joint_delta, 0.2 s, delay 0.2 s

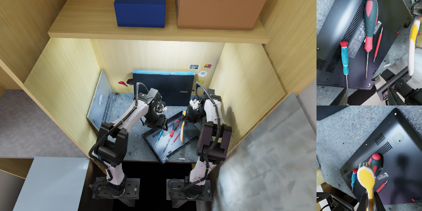R joints -12 103 79 -64 -32 -2, 345 -158 113, 13 52 -84, -13 -83 -54, 9. L joints -24 101 81 -65 28 -5, 279 -31 128, -11 -46 -88, -31 -82 47, 53. Camera -146 -5 973, 56 -1 -83, 2 -100 2

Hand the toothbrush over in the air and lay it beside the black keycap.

R511415322682341657491 L558542530430712587501
